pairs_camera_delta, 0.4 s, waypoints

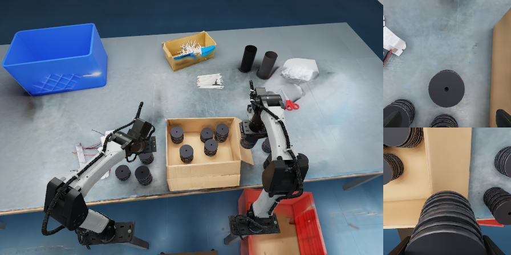R 256 40 902, -1 50 87, 100 -1 2, 68. L -226 83 942, -7 10 99, 99 -9 8, 93. Camera 996, 0 -55 -84

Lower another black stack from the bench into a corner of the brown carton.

R: position x=-95 y=+30 z=+8 rotation rx=+0.0 ry=-1.0 rz=-1.8 grip=-41 | L: position x=-83 y=+79 z=+8 rotation rx=-9.6 ry=+7.0 rz=+8.4 grip=+1
